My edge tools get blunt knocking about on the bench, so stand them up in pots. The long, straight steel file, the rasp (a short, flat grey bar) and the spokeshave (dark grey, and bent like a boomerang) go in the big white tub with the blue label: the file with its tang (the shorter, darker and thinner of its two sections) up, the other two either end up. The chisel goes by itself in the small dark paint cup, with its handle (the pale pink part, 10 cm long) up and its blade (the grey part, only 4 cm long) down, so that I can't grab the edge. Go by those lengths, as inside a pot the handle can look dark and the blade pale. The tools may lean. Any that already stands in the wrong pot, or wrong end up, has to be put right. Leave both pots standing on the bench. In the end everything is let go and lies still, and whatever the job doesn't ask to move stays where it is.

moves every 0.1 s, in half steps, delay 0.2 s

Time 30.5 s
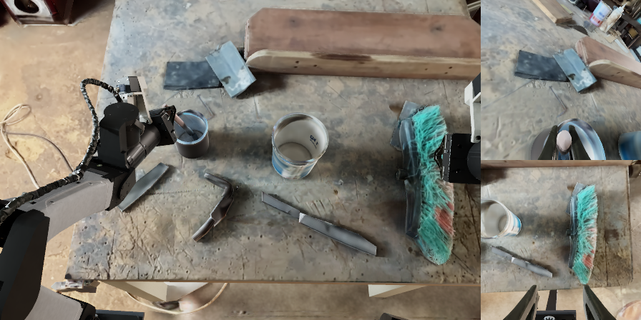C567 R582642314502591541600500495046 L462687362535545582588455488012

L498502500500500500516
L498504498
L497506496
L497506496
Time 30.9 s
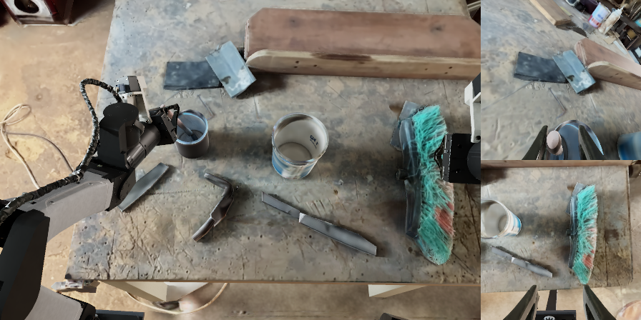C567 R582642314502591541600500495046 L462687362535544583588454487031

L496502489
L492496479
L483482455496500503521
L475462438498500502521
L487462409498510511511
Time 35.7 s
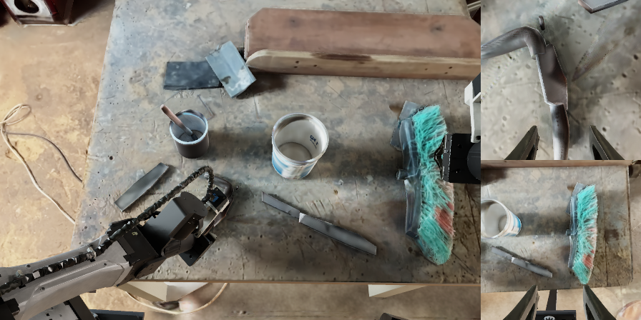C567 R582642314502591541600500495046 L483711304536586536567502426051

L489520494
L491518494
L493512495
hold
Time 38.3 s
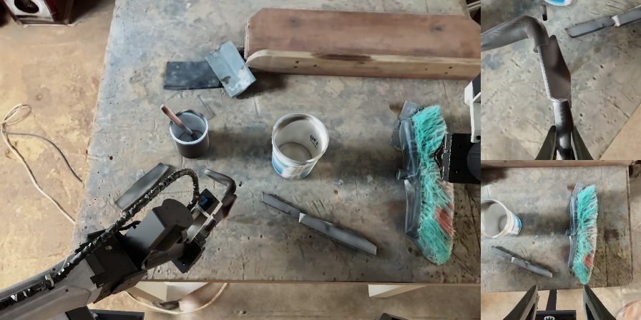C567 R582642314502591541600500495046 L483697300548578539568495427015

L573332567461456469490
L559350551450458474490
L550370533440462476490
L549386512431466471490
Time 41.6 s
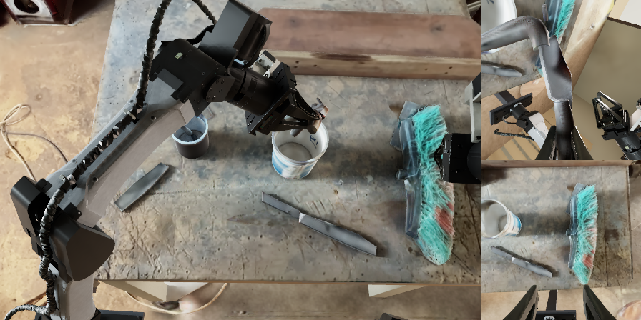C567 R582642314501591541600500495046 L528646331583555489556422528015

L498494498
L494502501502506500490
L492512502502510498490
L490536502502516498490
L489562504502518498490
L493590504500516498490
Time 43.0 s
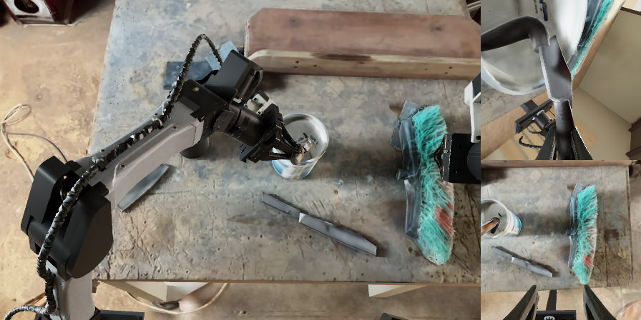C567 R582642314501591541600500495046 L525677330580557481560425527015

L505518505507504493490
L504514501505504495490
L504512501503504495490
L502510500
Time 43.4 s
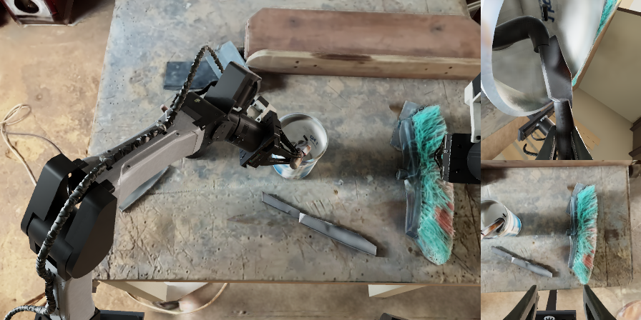C567 R582642314501591541600500495046 L526681331581556483558422524015

L502508498
L501508496
L499510496
L499510496
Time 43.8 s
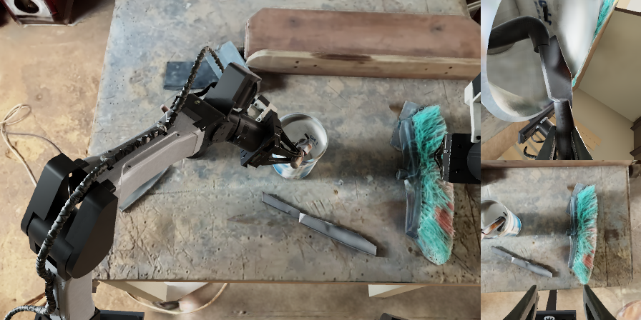C567 R582642314501591541600500495046 L526682331582555484557421523015

L499508496
L500508498
L500508498
L498510500
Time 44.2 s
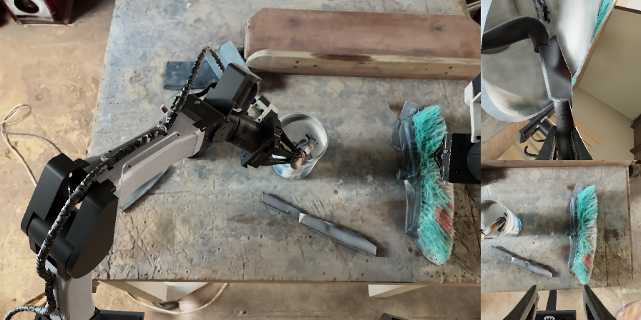C567 R582642314501591541600500495046 L526682331582554483557421522015

L498510500
L498508500
L498506500
hold
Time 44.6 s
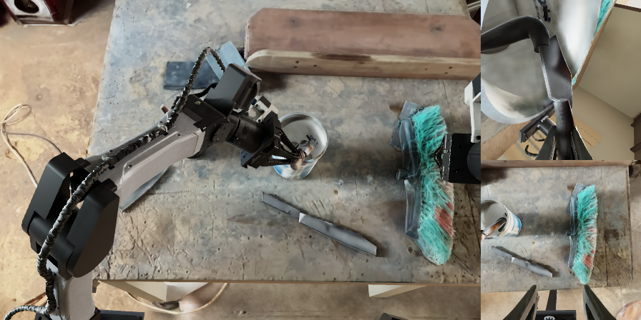C567 R582642314501591541600500495046 L526682330582554482557421522015

L500500500500500500520
L500500500500500500520
L500500500500500500517
L496508499497498505500
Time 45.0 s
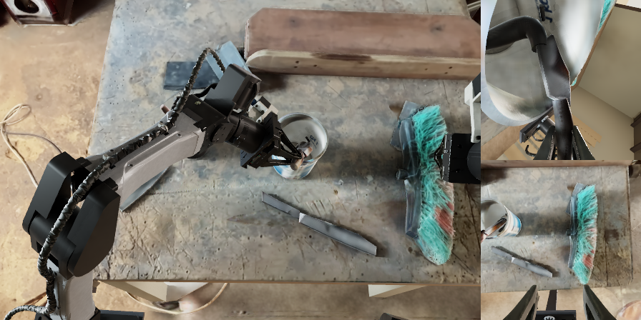C567 R582642314501591541600500495046 L526683331582554482557421522018

L494510499495496507500
L494510499495496507500
L486504501497496507500
L476498503497496507500
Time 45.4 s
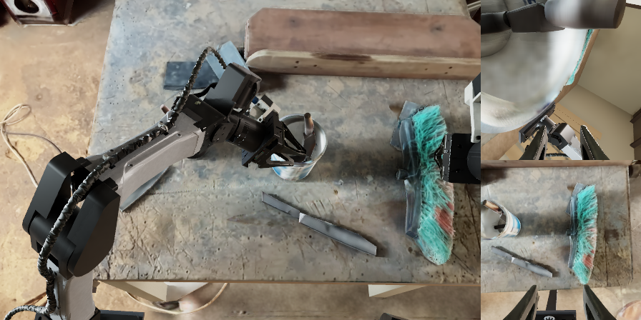C567 R582642314501591541600500495046 L527681331584552482555419520034

L457484509499498506532
L441466512501498504532
L413460505511502506516
L397454495522508506500
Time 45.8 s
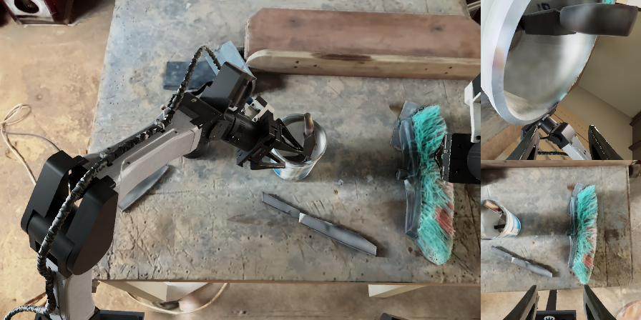C567 R582642314501591541600500495046 L523683332582554482557421523057

L379474478535516513500
L366508464543522520500
L358542456547526529500
L356558456552528534500
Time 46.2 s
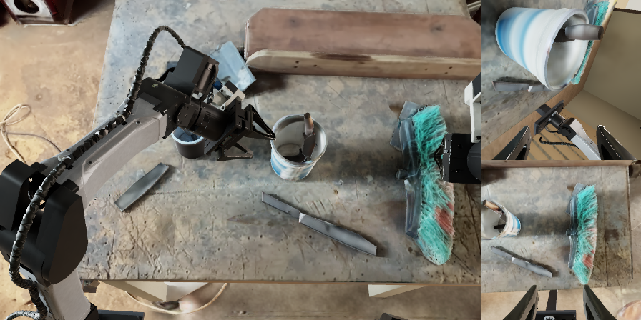C567 R582642314501591541600500495046 L507676334581558488559420513065

L355560460557530537500
L357556462561532539500
L358554466563534538500
L359556468563536540500
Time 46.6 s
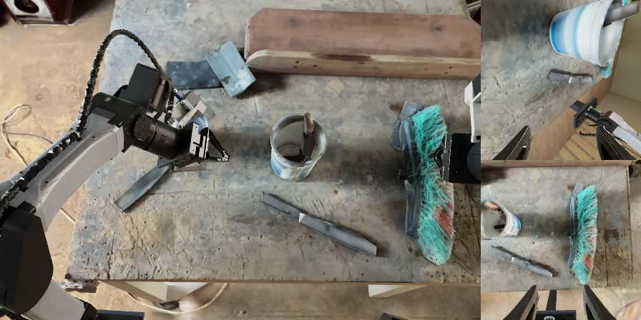C567 R582642314501591541600500495046 L485683328571570495569429488065

L359558468562536542500
L359556472562536542500
L366552474562536542500
L371548479560536543500
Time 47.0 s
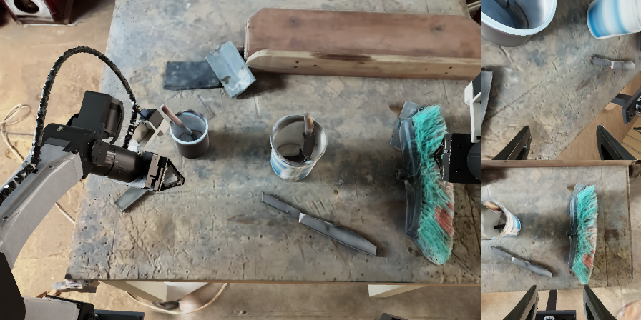C567 R582642314501591541600500495046 L465689324560580506576445464065

L388544482555534542500
L401538486549532539500
L422530489540528535500
L435524493535526530500
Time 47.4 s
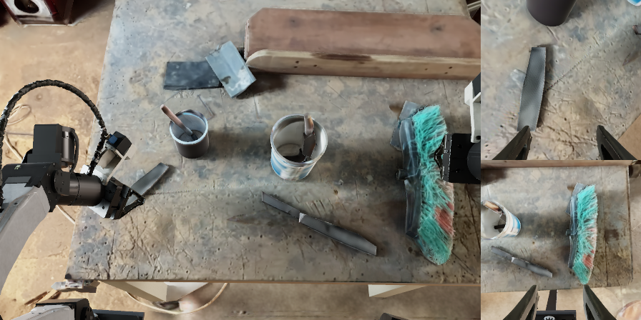C567 R582642314501591541600500495046 L443696318546585524577475442065

L454518495525520523500
L466514495518516519500
L481510496511512512500
L489506496506506509500
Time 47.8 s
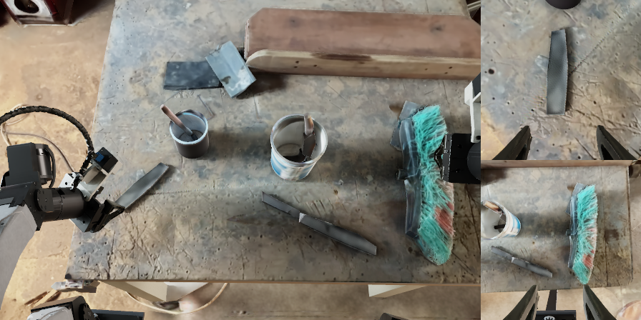C567 R582642314501591541600500495046 L434699316539586534573494432065

L495506495503504505500
L497506495
L497506495
L499506494
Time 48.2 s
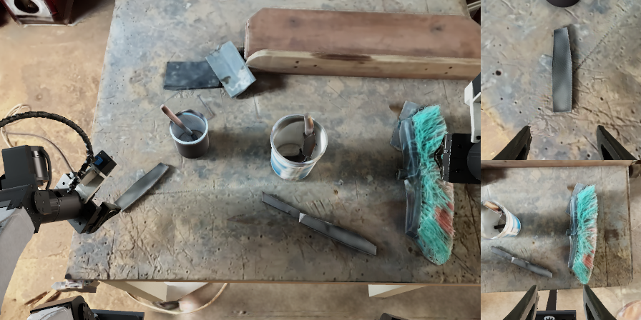C567 R582642314501591541600500495046 L433700317537586536570499429065

L497506495
L497504496
hold
hold
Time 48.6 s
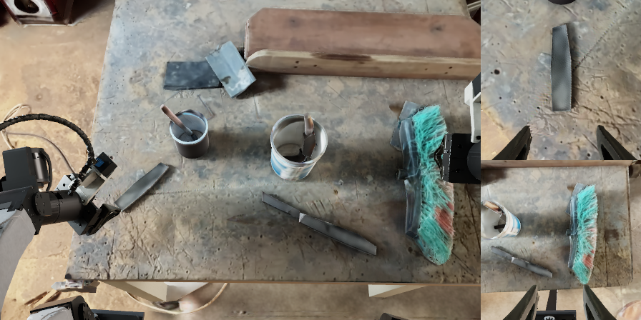C567 R582642314501591541600500495046 L433700316537586536570500429065

hold
hold
L503508504
L507518505
L513540514
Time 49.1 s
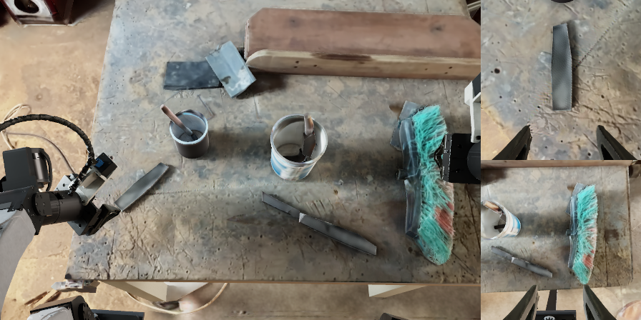C567 R582642314501591541600500495046 L432700316536586536570500429065

L519558521
L522562526
L519554531
L513534532506496499500
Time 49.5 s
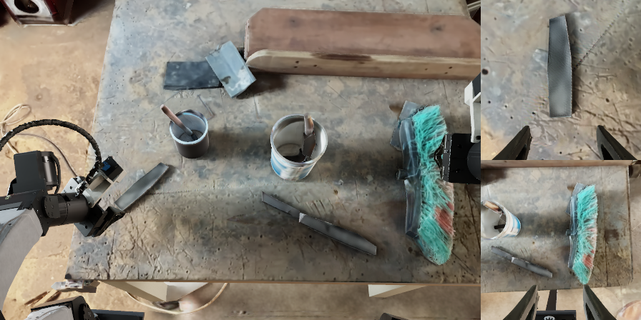C567 R582642314501591541600500495046 L434707316536587534569499428065

L508524529506496499500
L506514521
L507510515
L506508507
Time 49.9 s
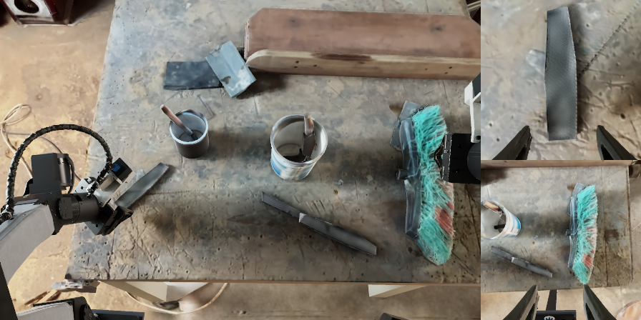C567 R582642314501591541600500495046 L436713319536586535569500428065

L507508503
L506508501
L506508499
L506506499
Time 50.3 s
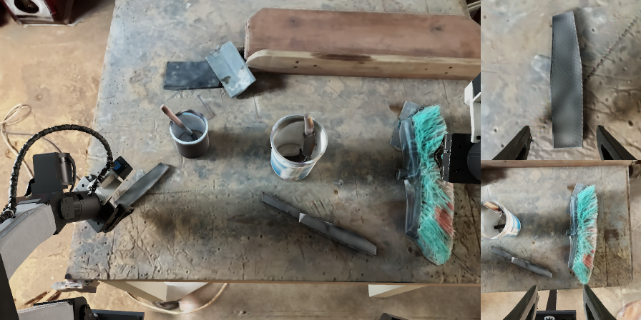C567 R582642314501591541600500495046 L436714321536586537570502428065

L504504497
hold
hold
L502502500498500500460
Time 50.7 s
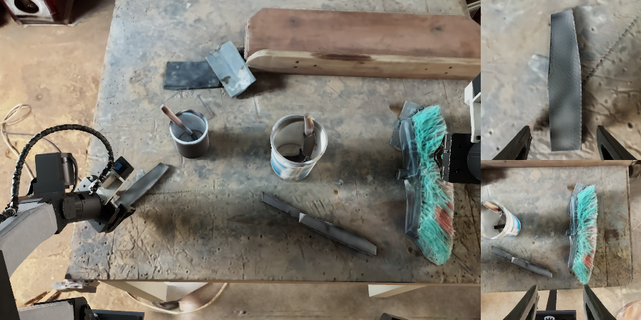C567 R582642314501591541600500495046 L436714321536586536570501429065

L502502500500502500460
L500500500500502500460
L498500500500500500470
L498498500500500500471
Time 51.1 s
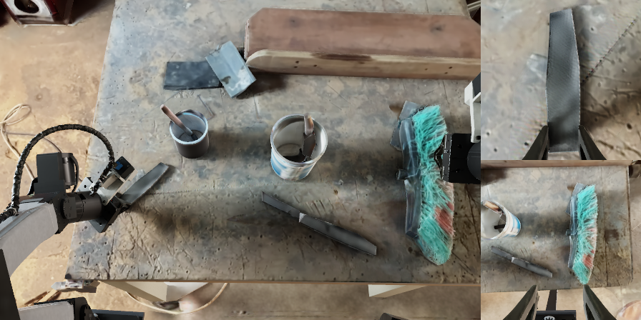C567 R582642314501591541600500495046 L437715320536586536570500429030

L498498500500500500471
hold
L500500500
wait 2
L500492500
L500486500502502498490
L500468500500500500490
L502448502498500502490
L499420496513504491490
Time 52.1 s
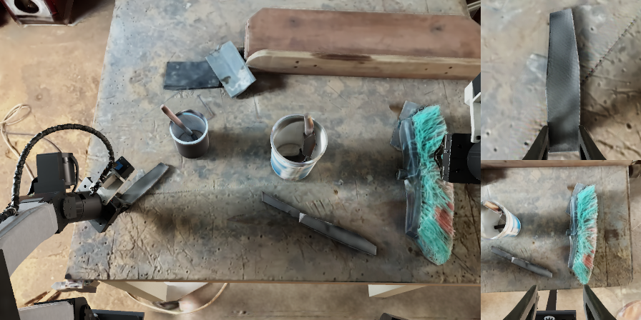C567 R582642314501591541600500495046 L437714320536586535570499429030

L493400495529508480490
L492386481542520475490
L496380470552530475490
L524382479547546499490
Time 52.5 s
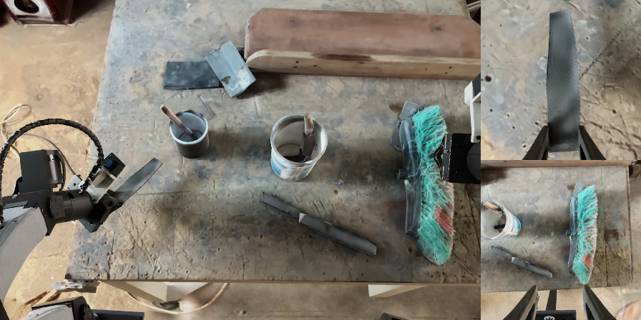C567 R582642314501591541600500495046 L434705319537584540571502430030

L547384492544554524490
L567384509531558543490
L562390516523550554490
L556400523517542562490
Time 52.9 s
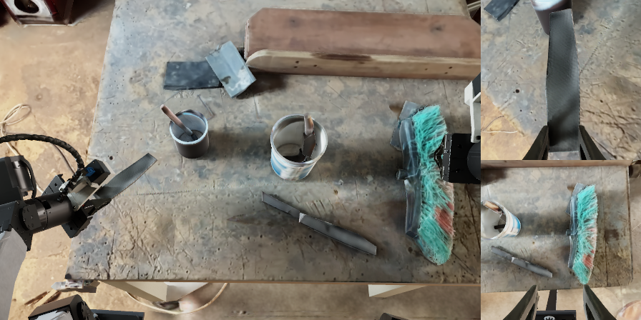C567 R582642314501591541600500495046 L435689316543576549557519420030

L553408528516536566490
L555418538516534568490
L556420546520532567490
L561422551526530566490
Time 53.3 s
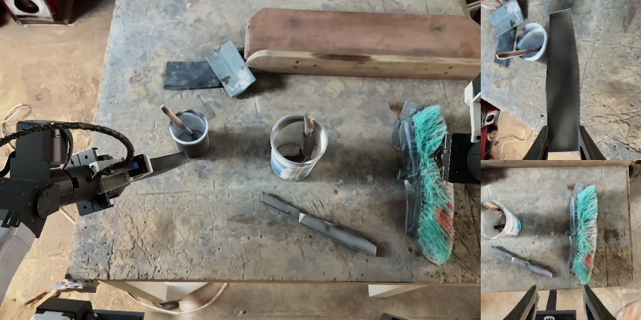C567 R582642314501591541600500495046 L448674319536582545527537411030

L564420554530530565490
L570420553534530565490
L572420553538528564490
L575420548540528565490
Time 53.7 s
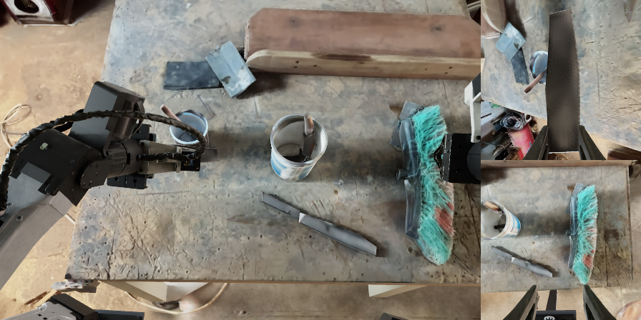C567 R582642314501591541600500495046 L466663326517587546486548414030

L575420546542528565490
L575420546544526565490
L574418544546526564490
L571422539546526566490
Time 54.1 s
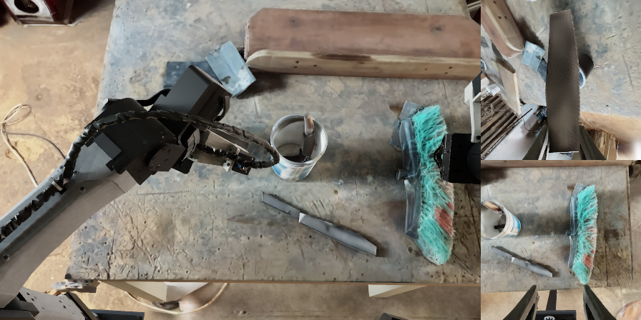C567 R582642314501591541600500495046 L484654331502582557453551428030

L570426535544526565490
L559434529541522561490
L550442526536518558490
L535450521533512550490
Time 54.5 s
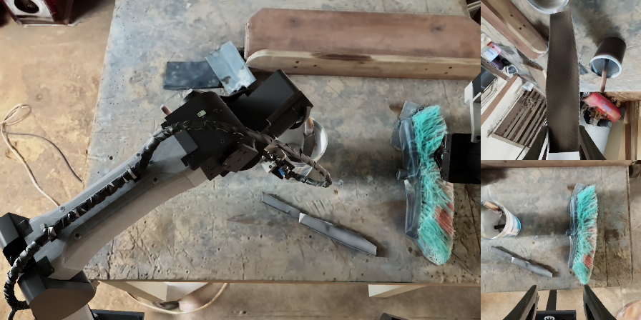C567 R582642314501591541600500495046 L501648335492569572427545448030

L528454519529510543490
L513460514523506534490
L506462511522504526490
L496464509518500517490
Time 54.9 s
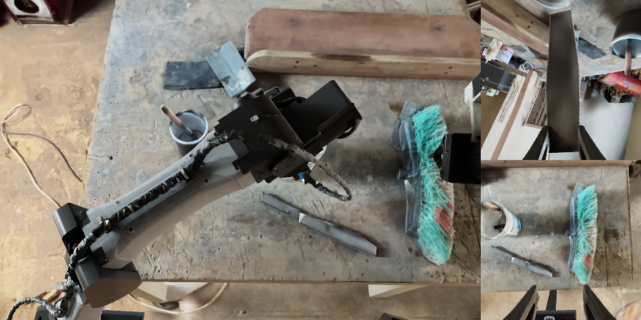C567 R582642314501591541600500495046 L510646338486559580413531461030

L491468508515498511490
L491470506513496505490
L493472506513496503490
L493474506513496502490
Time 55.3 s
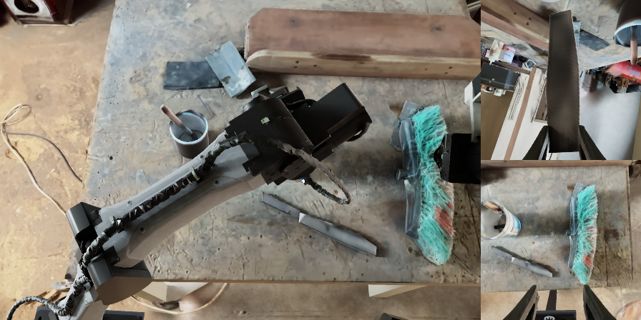C567 R582642314501591541600500495046 L511645338484555582410526465030

L493474506513496502490
L495476505511496502490
L496480503508496498490
L498486502506498499490
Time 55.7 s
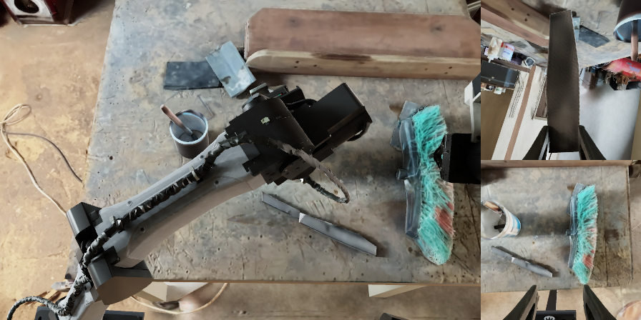C567 R582642314501591541600500495046 L511643339482553583410525465030

hold
L500506500
L500506498
L502506498
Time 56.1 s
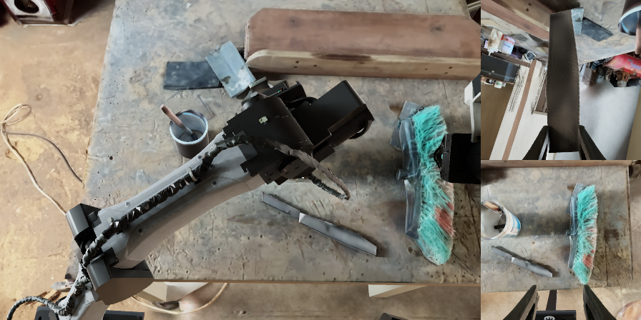C567 R582642314501591541600500495046 L510640339482550585410527465030

L500504500
L500502500
hold
hold
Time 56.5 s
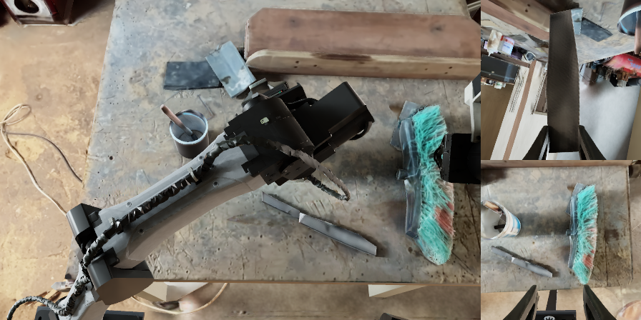C567 R582642314501591541600500495046 L510641339481550584410526465030

L502496500
L500496500
L505504495502498500490
L508512490505496503490
L518536486508492509490
L525560485511488512490
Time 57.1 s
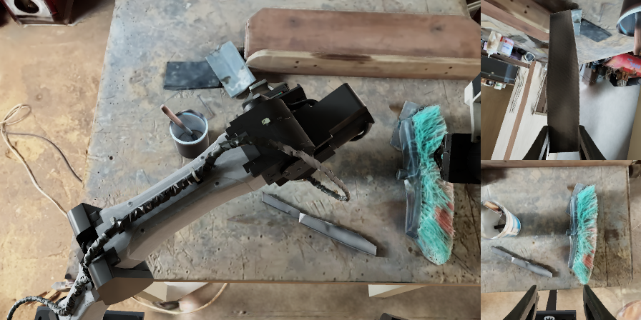C567 R582642314501591541600500495046 L511642339481550584410526465030

L530586498508490511490
L529598512506490509490
L529594521505492503490
L534584526507494496490
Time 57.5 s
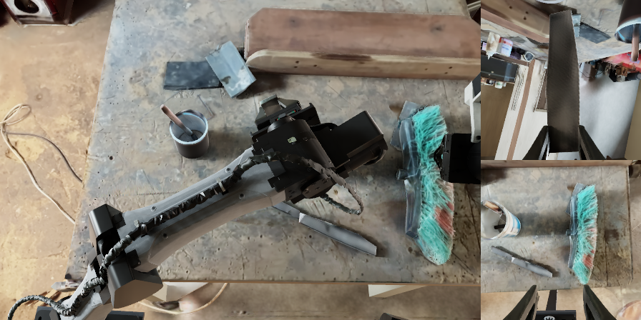C567 R582642314501591541600500495046 L515651336477547585409521464030

L534584526507496494490
L534588528505496495490
L536588527505496497490
L536590527505496497490
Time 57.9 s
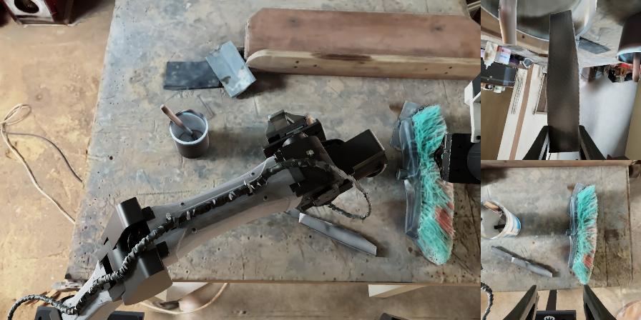C567 R582642314501591541600500495046 L520665339476546585409521463030

L528582525
L521570522
L514552518
L509540516
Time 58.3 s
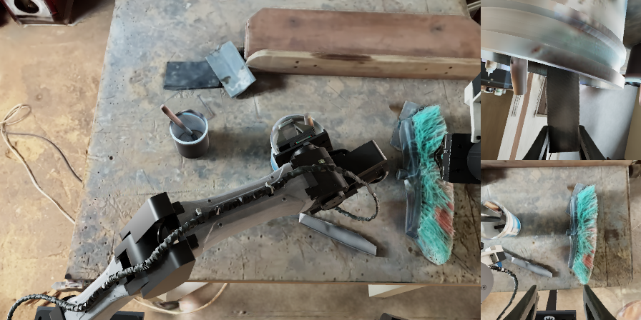C567 R582642314501591541600500495046 L526678341476546586410522463030

L503530514
L500526510
L496520509
L494516509
